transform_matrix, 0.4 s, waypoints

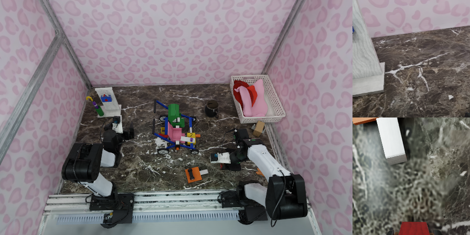R 154 -231 52, 2 38 -93, 100 -2 1, 35. L 376 288 107, 97 -4 -24, -6 -100 -6, 95. Camera -178 11 986, 55 -1 -83, -2 -100 0
right matrix: 0.011 1.000 0.017 0.154 0.926 -0.016 0.377 -0.231 0.377 0.011 -0.926 0.052; gripper: 0.035
left matrix: 0.237 -0.058 0.970 0.376 -0.067 -0.997 -0.043 0.288 0.969 -0.055 -0.240 0.107; gripper: 0.095

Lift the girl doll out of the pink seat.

right matrix: -0.002 1.000 0.014 0.152 0.914 -0.004 0.406 -0.228 0.406 0.014 -0.914 0.041; gripper: 0.000
